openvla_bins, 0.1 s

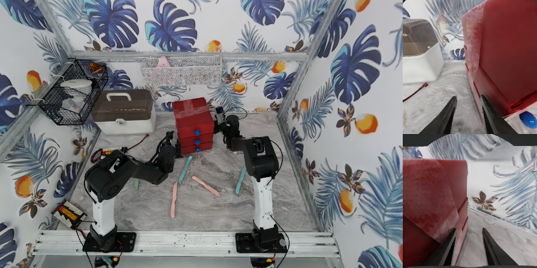R 64 -89 1027, -52 -53 67, 85 -42 32, 45. L -145 35 950, 4 -63 78, 100 4 -2, 44. Camera 872, 0 -63 -78

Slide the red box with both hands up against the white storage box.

118 131 126 128 130 131 123 117 129 127 128 131 131 123
